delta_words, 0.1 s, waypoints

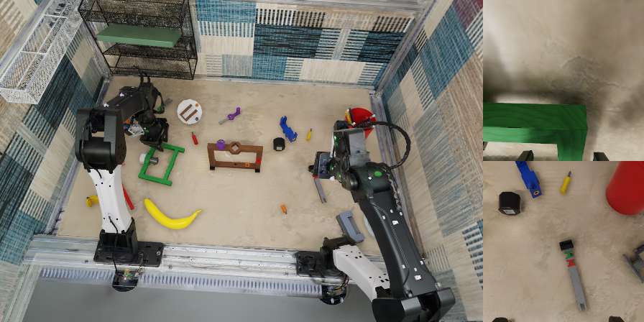R 261 721 409, 2 79 62, 100 1 -5, 62. L -268 915 585, 18 98 -6, 21 2 98, 38. Camera 946, 2 87 49, 100 -2 0

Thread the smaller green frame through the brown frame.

R up 1 tipright 1 open 1 L right 7 down 11 away 2 tipaway 1 cw 1 open 1
